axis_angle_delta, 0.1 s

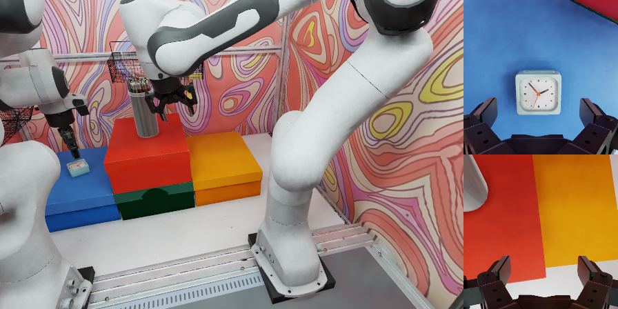R 283 -60 347, 31 -19 -93, -9 -98 17, 69. L 414 300 198, 1 -2 -100, -91 -41 -1, 85. Camera -460 -37 644, 83 -21 -52, -25 -97 0

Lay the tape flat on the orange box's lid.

right position: 0.2 -4.2 -1.5; rotation: -0.14 0.98 -0.11 7.7; gripper: 6.9
